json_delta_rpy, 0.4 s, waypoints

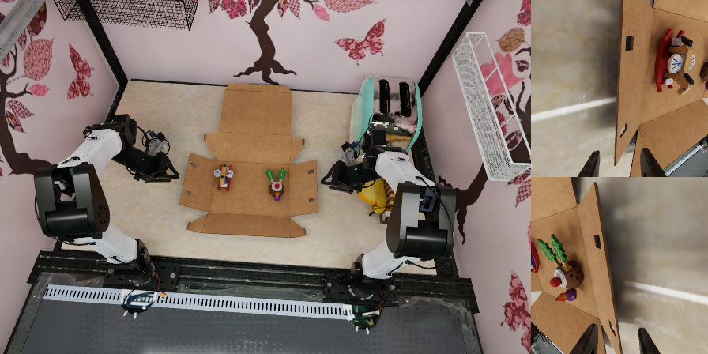R 287 -214 80, 14 59 -79, -1 -80 -60, 32. L 267 258 96, 8 -54 -83, 0 -84 55, 31. Camera -184 -35 915, 50 1 -87, 6 -100 2

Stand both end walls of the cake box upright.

{"right": {"position": {"x": 4.1, "y": 11.7, "z": -9.2}, "rotation": {"roll": 1.7, "pitch": -0.2, "yaw": -0.1}}, "left": {"position": {"x": 19.9, "y": -8.4, "z": -13.8}, "rotation": {"roll": -3.2, "pitch": -3.3, "yaw": 2.6}}}
